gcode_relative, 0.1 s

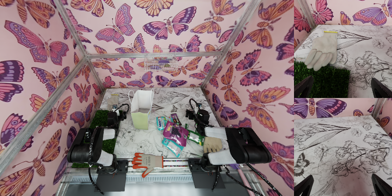R 380 -324 83, 88 -13 -45, -14 -99 1, 93. L 383 321 89, 91 12 -39, 11 -99 -6, 93. Camera -52 71 797, 63 0 -77, -1 -100 -1

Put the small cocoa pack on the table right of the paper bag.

T1 G91 G1 X-6.4 Y6.1 Z-7.0 A0.1 B3.6 C0.9 S86.3
